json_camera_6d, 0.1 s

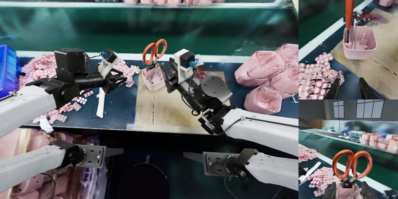R 63 -126 430, -53 -78 34, 84 -51 16, 40. L -111 -94 503, 71 -23 67, 56 76 -33, 32. Camera 565, -3 -37 -93
{"right": {"position": [0.063, -0.126, 0.430], "rotation": [-0.048, -0.369, -0.928, 0.844, -0.512, 0.160], "gripper": 0.040}, "left": {"position": [-0.111, -0.094, 0.503], "rotation": [0.432, -0.609, -0.665, 0.563, 0.759, -0.329], "gripper": 0.032}}

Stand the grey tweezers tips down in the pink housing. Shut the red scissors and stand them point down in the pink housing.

{"done": true}
